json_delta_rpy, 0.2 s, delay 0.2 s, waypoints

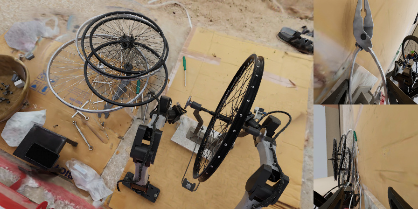R 591 -91 106, 48 79 -37, -7 -39 -92, 66. L 455 186 58, 55 -55 -62, 57 -29 77, 61. Camera 52 143 1040, 36 19 -91, 47 -88 0

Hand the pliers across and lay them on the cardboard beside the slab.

{"right": {"position": {"x": 37.0, "y": 62.5, "z": -7.9}, "rotation": {"roll": 10.3, "pitch": -2.4, "yaw": 1.3}, "grip": 0.70}, "left": {"position": {"x": 68.6, "y": -29.7, "z": 40.4}, "rotation": {"roll": -10.0, "pitch": -16.2, "yaw": -7.9}, "grip": 0.21}}
